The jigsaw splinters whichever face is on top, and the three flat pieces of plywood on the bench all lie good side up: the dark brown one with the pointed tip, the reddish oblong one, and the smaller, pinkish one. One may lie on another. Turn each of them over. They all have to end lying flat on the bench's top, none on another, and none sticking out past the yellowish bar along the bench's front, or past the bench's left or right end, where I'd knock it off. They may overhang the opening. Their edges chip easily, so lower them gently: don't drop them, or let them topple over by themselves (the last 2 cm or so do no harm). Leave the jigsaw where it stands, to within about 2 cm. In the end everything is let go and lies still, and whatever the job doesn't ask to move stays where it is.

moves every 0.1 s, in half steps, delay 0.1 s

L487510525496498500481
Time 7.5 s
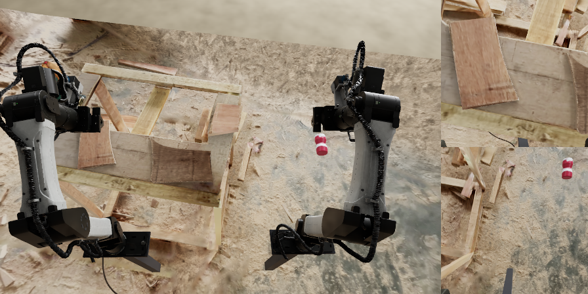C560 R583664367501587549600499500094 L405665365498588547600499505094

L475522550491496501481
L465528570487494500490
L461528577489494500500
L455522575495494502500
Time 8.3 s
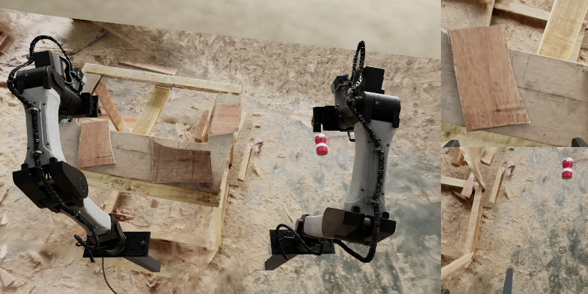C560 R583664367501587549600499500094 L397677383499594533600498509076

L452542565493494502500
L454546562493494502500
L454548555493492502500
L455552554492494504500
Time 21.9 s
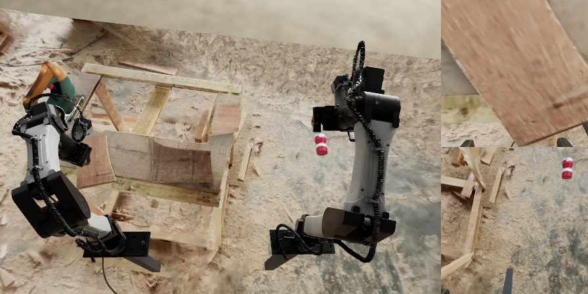C560 R583664367501587549600499500094 L386706354492599514595511471056

L493442525550556538500
L492444527550554538500
L493448530549554540500
L493450530549554542500
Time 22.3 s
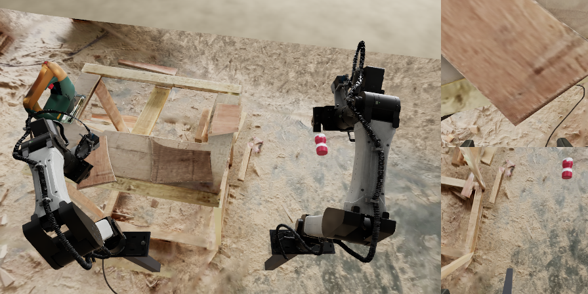C560 R583664367501587549600499500094 L389705343488597522584522450056

L494454532548554543500
L492456533547554545500
L491460537547554545500
L490460539545552546500
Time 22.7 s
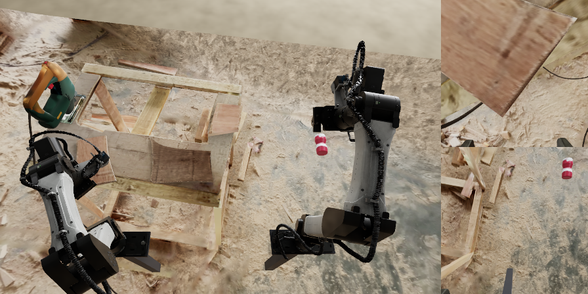C560 R583664367501587549600499500094 L393708335483594530567533433056

L482452553544540538500
L481450557544538538500
L478450560544536538500
L481454557542534537500
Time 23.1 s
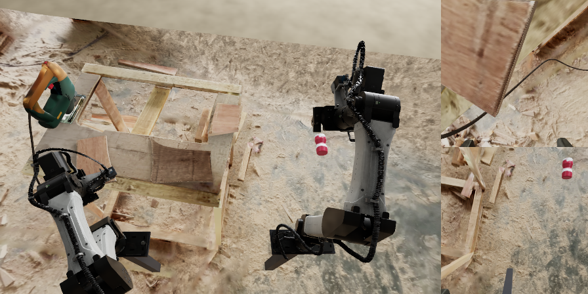C560 R583664367501587549600499500094 L395711330480591536550541424056

L479444563541528532500
L476440566543524533500
L476442566542522531500
L477448562542522531500
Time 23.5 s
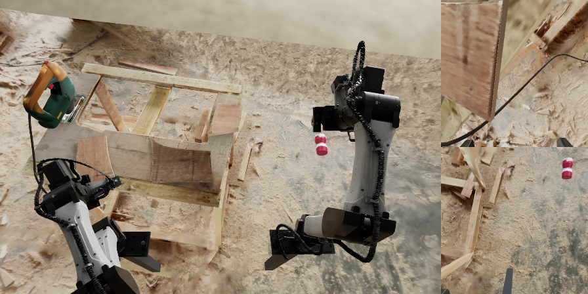C560 R583664367501587549600499500094 L396714328478589539538545419056

L475444561541522532500
L474442563541522532500
L474438565542520531500
L471434566542516526500
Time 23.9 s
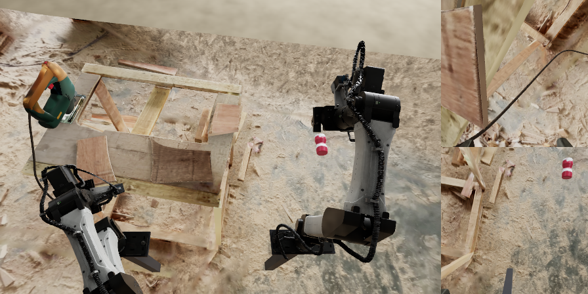C560 R583664367501587549600499500094 L397717326476588541529546416056

L470430568542512524500
L472428571543510522500
L474428571544510520500
L474428571544508520500
